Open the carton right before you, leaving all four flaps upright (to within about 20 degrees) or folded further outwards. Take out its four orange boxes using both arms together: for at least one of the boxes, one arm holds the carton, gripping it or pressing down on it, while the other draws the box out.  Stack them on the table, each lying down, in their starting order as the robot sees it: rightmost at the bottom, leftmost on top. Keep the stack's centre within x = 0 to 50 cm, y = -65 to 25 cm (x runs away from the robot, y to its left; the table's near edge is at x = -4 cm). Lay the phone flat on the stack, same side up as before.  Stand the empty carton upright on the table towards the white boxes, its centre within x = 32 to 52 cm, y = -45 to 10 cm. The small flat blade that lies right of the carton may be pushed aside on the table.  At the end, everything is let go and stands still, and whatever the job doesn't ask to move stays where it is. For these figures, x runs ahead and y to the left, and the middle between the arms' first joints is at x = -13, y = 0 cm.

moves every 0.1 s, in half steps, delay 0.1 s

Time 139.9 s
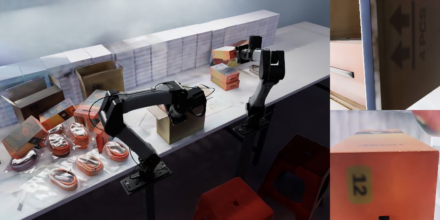C535 R598662622472533590523593472051 L503675484488570570538569438002

R501586489481500502504
R503580490482502500500
R498574490484502501514
R497572489487502500506
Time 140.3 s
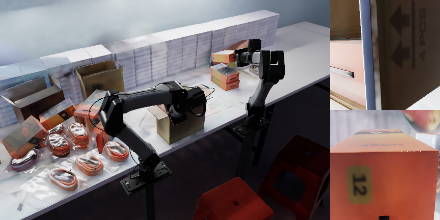C535 R598666622472535589523593471053 L503675484488570570538569438002

R497596489481502502510
R499620488475502501505
R499640488472502501509
R500652487468502501506
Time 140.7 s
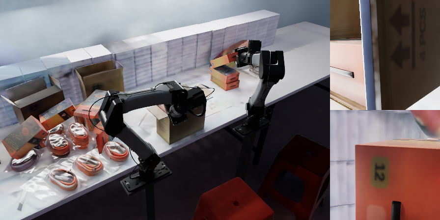C535 R598666623472530591523594476066 L503675484488570570538569438002

R499652479466502500506
R502638474468502501500
R514604451474500498506
R525578430479498496505
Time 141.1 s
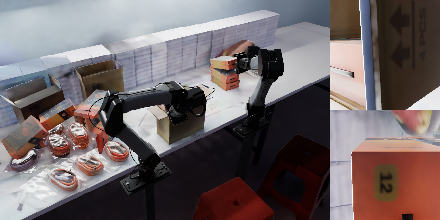C535 R598677623472534590523593472074 L503675484488570570538569438002

R525510425474492489509
R519448433471486483507
R470426440473470479506
R433424438479458480500
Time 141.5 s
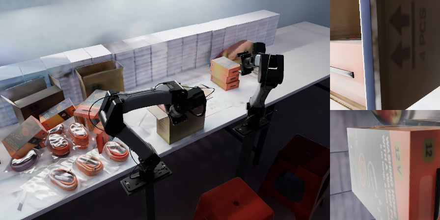C535 R601671612470547583528588461084 L503675484488570570538569438002

R398468423472452481500 L497496501499502488520
R379492417468448483500 L496490503499504477520
R372504416466450483500 L504496513490496481520
R374508417464452482500 L511488531486484488507
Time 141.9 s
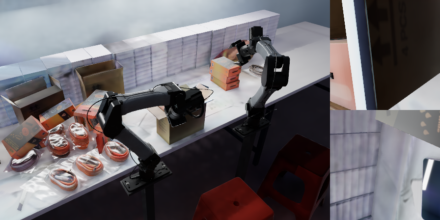C535 R584655598453557568546581463086 L502678482492575566537564432022

R380514415464454479500 L519492541481476497510
R386524416464456474500 L529490549480472499507
R393532411469458473500 L523500534489478494500
R398538406475460469500 L517510520499484488500
